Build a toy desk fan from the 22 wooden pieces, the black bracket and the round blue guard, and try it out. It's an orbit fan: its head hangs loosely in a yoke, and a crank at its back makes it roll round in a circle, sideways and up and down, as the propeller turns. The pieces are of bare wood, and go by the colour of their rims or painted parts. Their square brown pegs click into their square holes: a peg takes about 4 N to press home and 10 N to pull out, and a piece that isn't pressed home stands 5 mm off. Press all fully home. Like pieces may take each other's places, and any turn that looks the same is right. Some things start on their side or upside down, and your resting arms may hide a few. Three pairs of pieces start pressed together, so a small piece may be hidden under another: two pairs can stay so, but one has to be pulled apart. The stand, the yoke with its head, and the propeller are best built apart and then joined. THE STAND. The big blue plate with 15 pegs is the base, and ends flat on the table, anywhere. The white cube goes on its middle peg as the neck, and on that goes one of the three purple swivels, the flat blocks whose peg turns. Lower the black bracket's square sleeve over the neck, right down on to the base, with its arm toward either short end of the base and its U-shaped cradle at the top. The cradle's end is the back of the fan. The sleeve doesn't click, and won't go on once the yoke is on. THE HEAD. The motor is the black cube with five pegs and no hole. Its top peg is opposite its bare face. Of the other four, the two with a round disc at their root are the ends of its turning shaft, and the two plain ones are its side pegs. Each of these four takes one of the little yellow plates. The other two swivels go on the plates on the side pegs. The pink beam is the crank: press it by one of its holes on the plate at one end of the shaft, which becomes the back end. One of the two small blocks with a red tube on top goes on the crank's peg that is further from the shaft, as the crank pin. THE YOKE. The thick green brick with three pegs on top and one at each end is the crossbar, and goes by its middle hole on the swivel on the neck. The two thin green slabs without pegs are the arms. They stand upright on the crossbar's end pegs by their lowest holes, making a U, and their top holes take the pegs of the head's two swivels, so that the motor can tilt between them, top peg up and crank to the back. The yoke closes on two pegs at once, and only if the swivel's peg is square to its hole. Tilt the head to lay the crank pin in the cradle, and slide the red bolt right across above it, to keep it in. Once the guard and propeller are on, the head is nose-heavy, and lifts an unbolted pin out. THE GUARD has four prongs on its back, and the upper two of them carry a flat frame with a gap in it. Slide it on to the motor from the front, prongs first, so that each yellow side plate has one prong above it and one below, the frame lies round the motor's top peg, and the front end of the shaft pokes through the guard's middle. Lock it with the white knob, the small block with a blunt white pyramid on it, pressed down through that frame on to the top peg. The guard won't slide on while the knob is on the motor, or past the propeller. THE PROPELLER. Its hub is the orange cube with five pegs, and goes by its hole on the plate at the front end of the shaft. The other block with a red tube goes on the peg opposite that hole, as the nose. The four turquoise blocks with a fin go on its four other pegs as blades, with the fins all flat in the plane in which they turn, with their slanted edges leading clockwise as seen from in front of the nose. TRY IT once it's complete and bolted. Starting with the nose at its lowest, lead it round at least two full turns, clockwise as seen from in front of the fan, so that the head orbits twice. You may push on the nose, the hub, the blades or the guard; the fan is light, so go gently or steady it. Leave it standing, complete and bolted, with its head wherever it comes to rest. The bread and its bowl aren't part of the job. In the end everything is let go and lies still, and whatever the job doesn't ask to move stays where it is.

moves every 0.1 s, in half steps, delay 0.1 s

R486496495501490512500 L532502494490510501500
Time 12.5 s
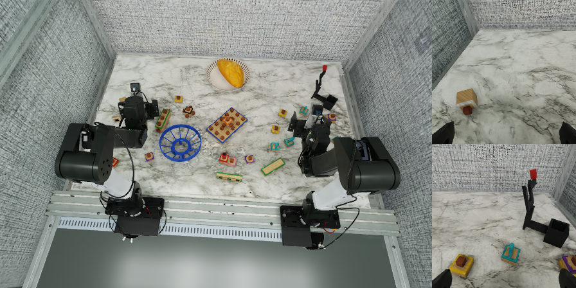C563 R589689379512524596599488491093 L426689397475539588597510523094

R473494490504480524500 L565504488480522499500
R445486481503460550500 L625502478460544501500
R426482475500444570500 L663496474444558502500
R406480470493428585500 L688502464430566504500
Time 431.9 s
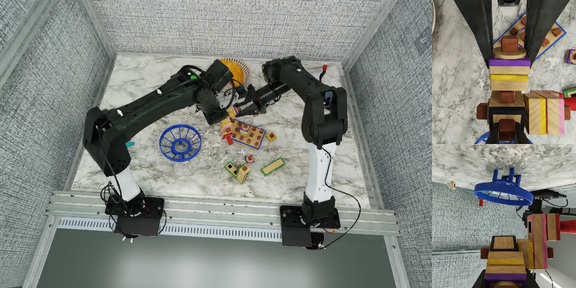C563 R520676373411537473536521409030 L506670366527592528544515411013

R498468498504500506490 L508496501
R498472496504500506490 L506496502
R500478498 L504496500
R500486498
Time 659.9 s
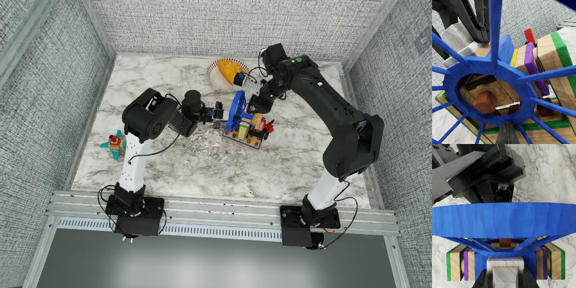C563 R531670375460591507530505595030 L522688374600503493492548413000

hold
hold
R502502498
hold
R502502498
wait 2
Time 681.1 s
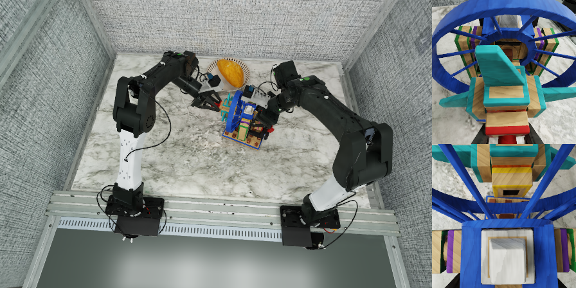C563 R537680371452587511526503596066 L504679382581550469468494406031

L513508489
L513506491
L514504495
L510504499
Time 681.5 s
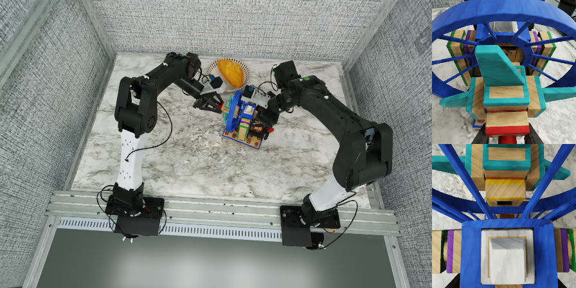C563 R537680371452587511526503596066 L506680381580550467466493406031

L506504502
L506504502
L504504500
L504504500
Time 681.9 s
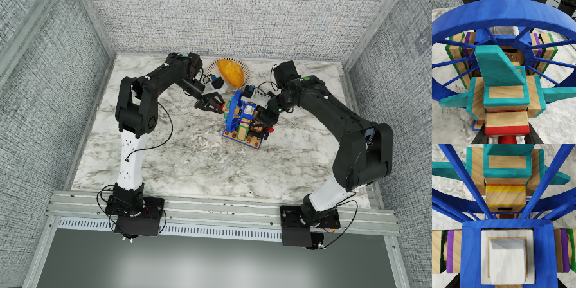C563 R537680371452587511526503596066 L507680381580550467466493406031

hold
hold
hold
hold
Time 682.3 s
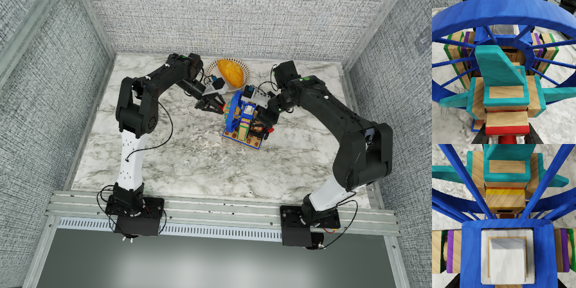C563 R537680371452587511526503596066 L508680380580549467466493406031

hold
hold
hold
hold
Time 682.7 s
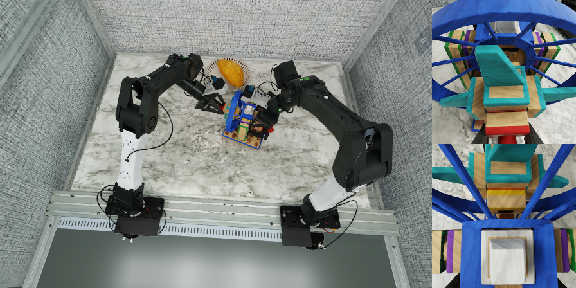C563 R537680371452587511526503596066 L508680381580549467466492406031

L494496502
L488496505
L490496505
L492496501
L494496502
L498496502
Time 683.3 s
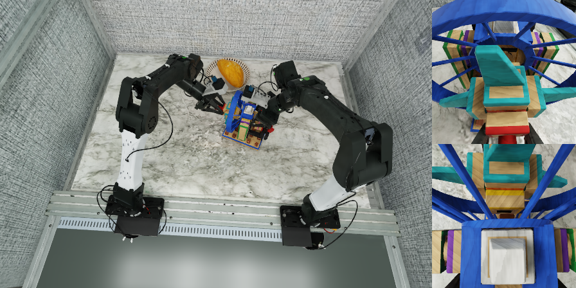C563 R537680371452587511526503596066 L508680380580549467466492406031

L502496500
L504496500
L504496500
L502496502
L500496502
L500496502
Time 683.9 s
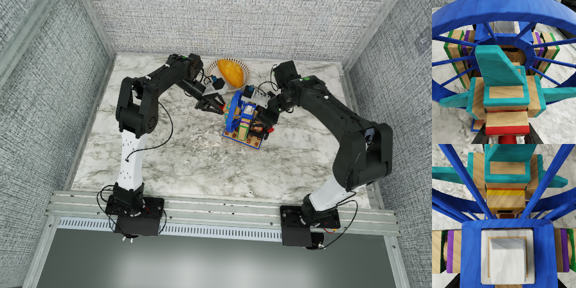C563 R537680371452587511526503596066 L508680380580549467466492406031

L500496502
L500496502
L500496502
L500496502
L500496502
L500496500
L500496500
L500496500
L500496502
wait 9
L494500500
L488502503500498500490
L490502503
